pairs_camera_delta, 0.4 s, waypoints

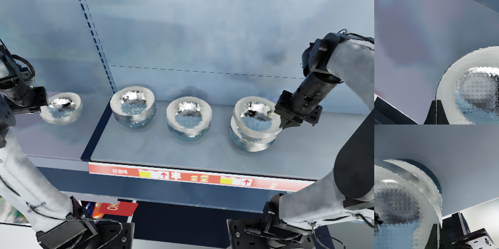R 278 1 548, -5 55 83, 83 48 -27, 4. L -506 -49 643, -28 33 90, 90 -24 37, 3. Camera 575, 2 -63 -78

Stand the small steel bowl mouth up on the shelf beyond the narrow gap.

R: position x=-1 y=+14 z=+18 rotation rx=-0.7 ry=-0.1 rz=+0.3 grip=-4 | L: position x=+2 y=+19 z=+18 rotation rx=-3.3 ry=+0.2 rz=-0.2 grip=-3
